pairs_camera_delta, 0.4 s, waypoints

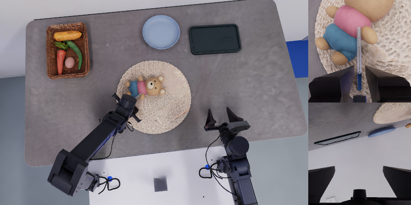R 282 35 897, -19 -89 41, -96 7 -28, 88. L -113 1 992, 10 -31 95, 66 73 17, 18. Camera 1012, 1 -20 -98

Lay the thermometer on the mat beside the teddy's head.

R: position x=+0 y=+0 z=+0 | L: position x=-5 y=+5 z=-14 rotation rx=+0.0 ry=-0.1 rz=-0.2 grip=+1
